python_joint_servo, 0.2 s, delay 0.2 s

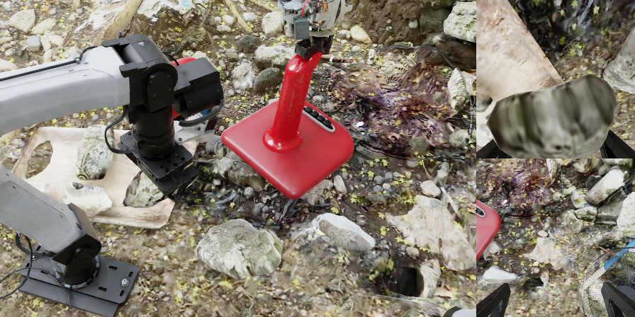R joints -12 76 97 -83 -7 -12, 278 -343 293, 48 2 -88, 1 -100 -1, 95. L joints -41 72 62 -83 -2 -11, 139 188 138, -1 7 -100, -51 -86 -5, 81. Camera -262 -64 779, 59 17 -79, 28 -96 0
right.servo_j([-0.212, 1.332, 1.696, -1.449, -0.116, -0.205])
right.gripper.move(0.095)
left.servo_j([-0.724, 1.251, 1.088, -1.452, -0.043, -0.189])
left.gripper.move(0.081)

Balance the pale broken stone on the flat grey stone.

left.servo_j([-0.996, 1.394, 1.187, -1.366, -0.010, -0.395])
left.gripper.move(0.070)
